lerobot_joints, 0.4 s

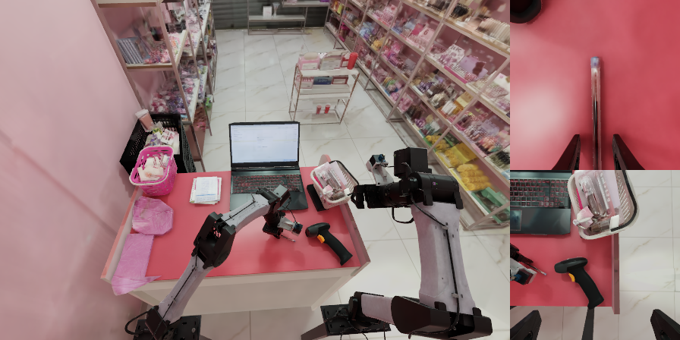R joints -12 76 98 -84 -7 -11, 274 -347 326, 48 2 -87, 1 -100 -2, 95. L joints -46 147 126 -64 19 71, 315 -98 14, -18 -29 -94, -88 48 2, 30. Camera -81 24 901, 65 -4 -76, -6 -100 -1
{"right_j1.pos": -11.8, "right_j2.pos": 76.0, "right_j3.pos": 98.2, "right_j4.pos": -83.9, "right_j5.pos": -6.7, "right_j6.pos": -10.6, "right_grip.pos": 100, "left_j1.pos": -46.0, "left_j2.pos": 146.6, "left_j3.pos": 125.9, "left_j4.pos": -63.8, "left_j5.pos": 19.2, "left_j6.pos": 71.3, "left_grip.pos": 32}

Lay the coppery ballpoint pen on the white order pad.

{"right_j1.pos": -11.8, "right_j2.pos": 76.0, "right_j3.pos": 98.2, "right_j4.pos": -83.9, "right_j5.pos": -6.7, "right_j6.pos": -10.6, "right_grip.pos": 100, "left_j1.pos": -45.9, "left_j2.pos": 146.9, "left_j3.pos": 125.9, "left_j4.pos": -64.3, "left_j5.pos": 19.0, "left_j6.pos": 71.5, "left_grip.pos": 17}
